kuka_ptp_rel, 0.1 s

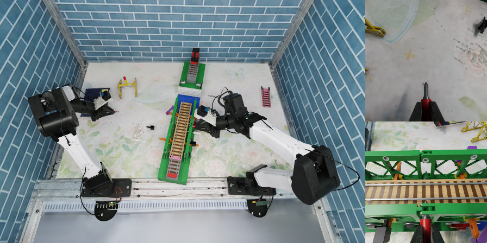R joints 26 68 39 -19 -41 -37, 221 -74 155, 15 81 -56, 98 -20 -2, 11. L joints 25 116 73 -53 47 97, 356 337 58, 25 -69 -68, -94 -35 2, 11. Camera -171 13 890, 49 -3 -87, -1 -100 2

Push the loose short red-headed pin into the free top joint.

R: GRIP(0.0)
L: PTP_REL {A1 -1.67, A2 -1.80, A3 -0.82, A4 -0.99, A5 0.54, A6 0.21}
L: GRIP(0.0)
